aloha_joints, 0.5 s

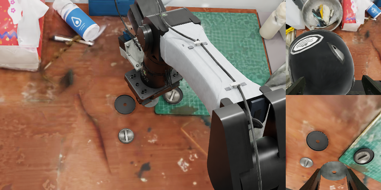R joints 17 114 89 -65 0 -13, 358 -116 67, 1 1 -100, 50 -87 0, 43. L joints 13 78 99 -83 5 12, 281 279 299, 47 2 -88, 1 -100 -2, 92. Camera 8 0 798, 43 -13 -89, -6 -99 11
[0.230, 1.360, 1.723, -1.449, 0.093, 0.204, 1.00, 0.304, 1.981, 1.553, -1.134, -0.003, -0.218, 0.47]

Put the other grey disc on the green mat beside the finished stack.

[0.230, 1.360, 1.723, -1.449, 0.093, 0.204, 1.00, 0.058, 1.956, 1.555, -1.163, -0.001, -0.497, 0.30]
